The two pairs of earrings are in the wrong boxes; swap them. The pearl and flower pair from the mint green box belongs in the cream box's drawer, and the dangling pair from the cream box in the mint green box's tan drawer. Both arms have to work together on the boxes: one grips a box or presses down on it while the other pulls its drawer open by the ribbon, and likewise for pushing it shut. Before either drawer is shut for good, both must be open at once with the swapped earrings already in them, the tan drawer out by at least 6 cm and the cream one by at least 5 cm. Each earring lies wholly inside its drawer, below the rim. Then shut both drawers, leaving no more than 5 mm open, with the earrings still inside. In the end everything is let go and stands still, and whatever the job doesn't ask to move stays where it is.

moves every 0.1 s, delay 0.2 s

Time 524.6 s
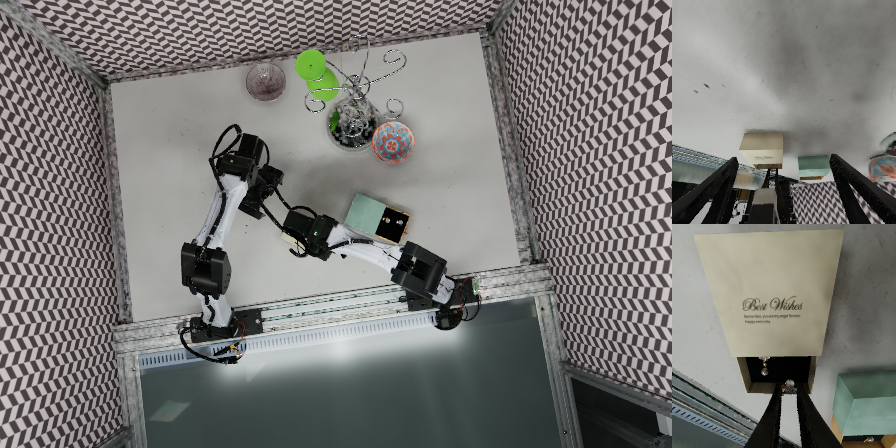C584 R491863274500600499548501587016 L455853302528595486546500589094

R504511498
R505510498
R505509498
R505509498
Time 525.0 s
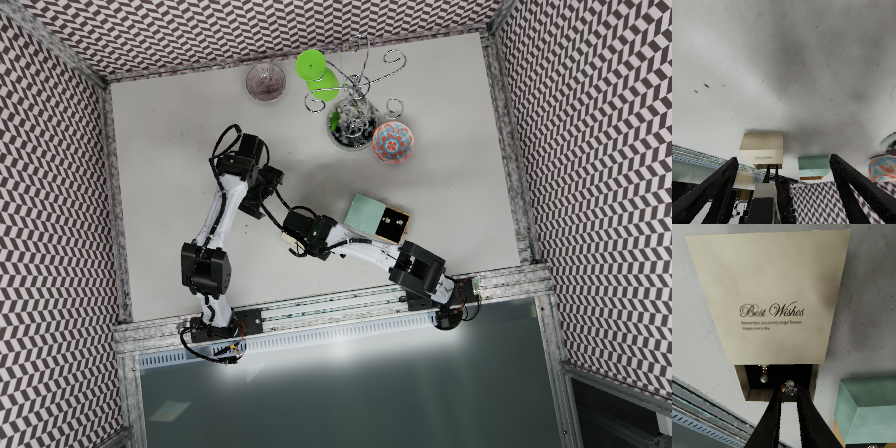C584 R490865275499600499548501587016 L455853302528595486546500589094

R505508498499500498514
R504507498499500498507
R503505499
R501502500
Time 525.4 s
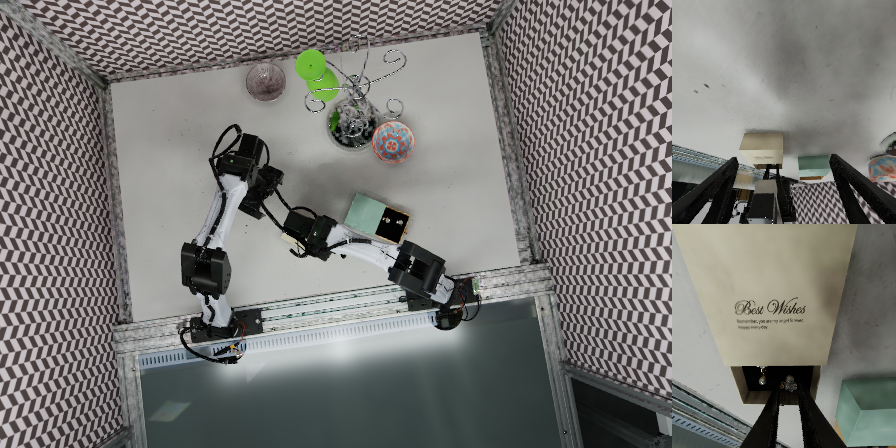C584 R491866274500600499548501587023 L455853302528595486546500589094

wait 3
R500498500
R499496501
R498492501
R496487502
R496482502
R495479502
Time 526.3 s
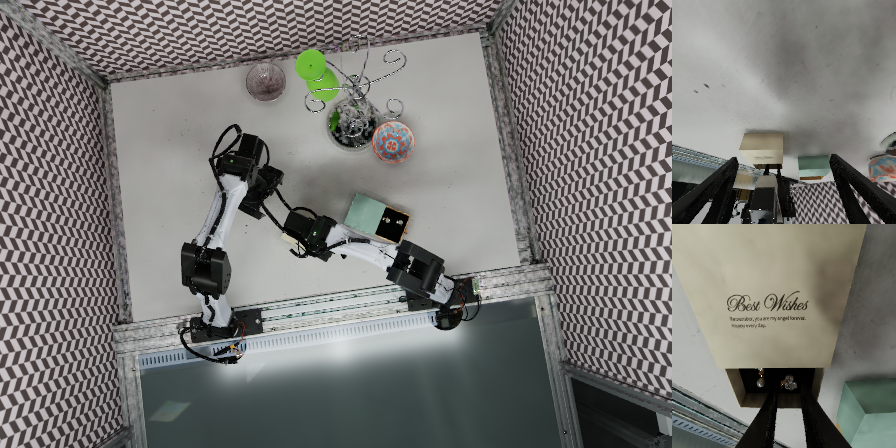C584 R491867274501600498548501587024 L455853302528595486546500589094

R495480500
R494481498
R490484496
R489488494
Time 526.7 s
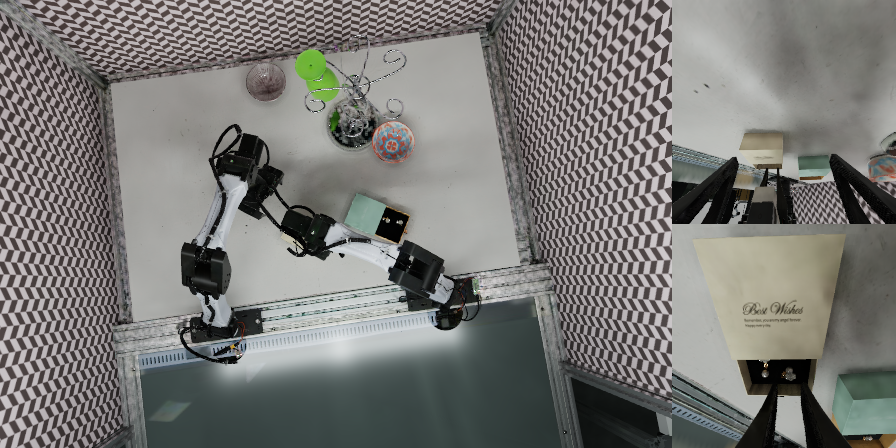C584 R490862275501600498548501587024 L455853302528595486546500589094

R489491494
R491493494
R492493497
R492493497
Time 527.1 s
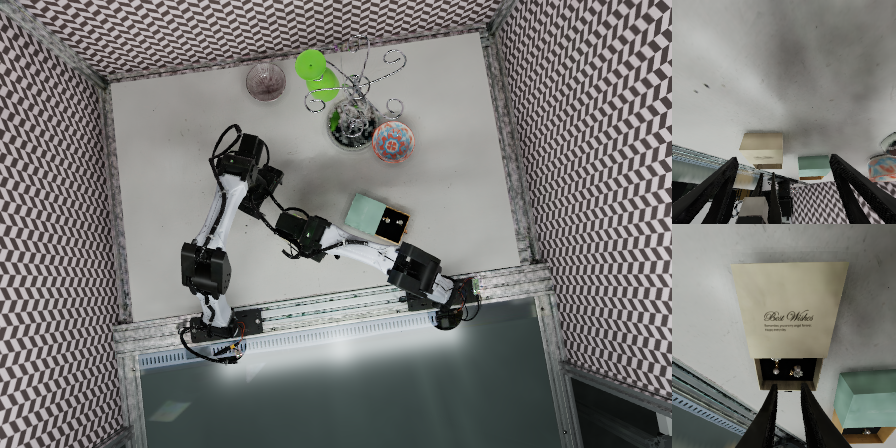C584 R487860273501600498548501588024 L455853302528595486546500589094

R491493497
R490493496
R492493497
R495494498
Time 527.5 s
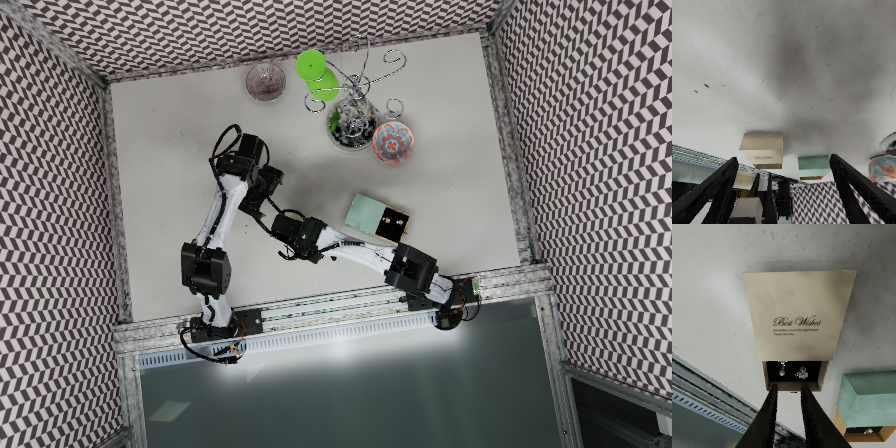C584 R485860272502600498548501588024 L455853302528595486546500589094

R497494500
R497494501
R497494501
R497494501
